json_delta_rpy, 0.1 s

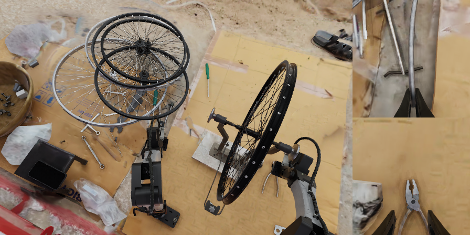R 439 -218 57, 39 4 -92, 10 -99 0, 44. L 313 379 10, 56 18 -81, 27 -96 -4, 9. Camera 52 143 1040, 36 19 -91, 47 -88 0

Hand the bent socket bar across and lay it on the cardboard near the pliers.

{"right": {"grip": 0.48}, "left": {"position": {"x": 0.4, "y": 0.1, "z": 0.0}, "rotation": {"roll": -0.1, "pitch": -0.2, "yaw": 0.0}, "grip": 0.00}}
